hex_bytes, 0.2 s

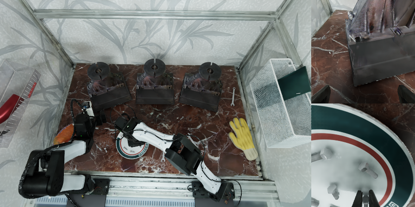R -94 909 197, 3 100 -2, 98 -2 21, 10. L -351 852 357, -12 48 87, 99 1 14, 94. Camera 927, -1 90 43, 100 1 0

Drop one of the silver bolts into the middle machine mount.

8317FE71582C8DD7F9FFF8218077B58417537911EB
